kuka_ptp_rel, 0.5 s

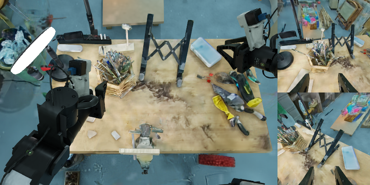R joints -14 85 74 -34 -44 -21, 404 -250 255, 67 55 -50, 53 -82 -19, 36. L joints -29 61 53 -21 -6 -11, 318 115 257, 82 -33 -47, -31 -94 11, 50. Camera 65 22 816, 37 -3 -93, -8 -100 0

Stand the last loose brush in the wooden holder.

R: GRIP(36.1)
L: PTP_REL {A1 0.72, A2 -1.16, A3 0.81, A4 -3.17, A5 1.45, A6 0.39}
L: GRIP(50.2)
